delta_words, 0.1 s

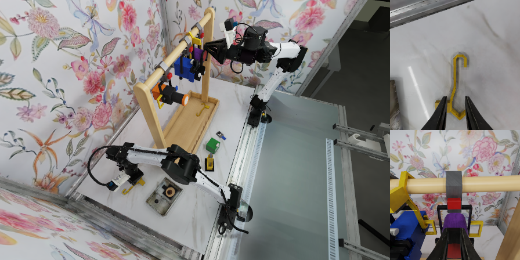R 50 382 681, -92 -3 40, 40 3 92, 17. L -322 837 259, -21 94 -27, -78 0 63, 28. Camera 883, -1 83 56, 100 1 0

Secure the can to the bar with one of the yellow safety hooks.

R right 1 down 9 tipaway 1 tipright 1 close 8 L right 0 tipaway 0 close 1
